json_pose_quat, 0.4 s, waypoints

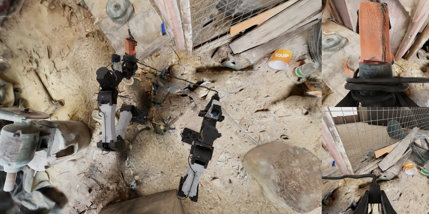R 239 -209 340, 96 9 -26, 9 -100 0, 21. L 289 271 256, 90 -9 -43, -7 -100 7, 52. Camera 158 -122 1091, -5 17 -98, 34 -92 -18
{"right": {"position": [0.239, -0.209, 0.340], "rotation": [0.027, -0.792, -0.036, -0.608], "gripper": 0.021}, "left": {"position": [0.289, 0.271, 0.256], "rotation": [0.047, 0.846, -0.011, 0.530], "gripper": 0.052}}

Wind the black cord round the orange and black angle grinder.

{"right": {"position": [0.238, -0.206, 0.339], "rotation": [0.029, -0.794, -0.037, -0.606], "gripper": 0.000}, "left": {"position": [0.294, 0.281, 0.264], "rotation": [0.015, 0.833, -0.007, 0.553], "gripper": 0.011}}
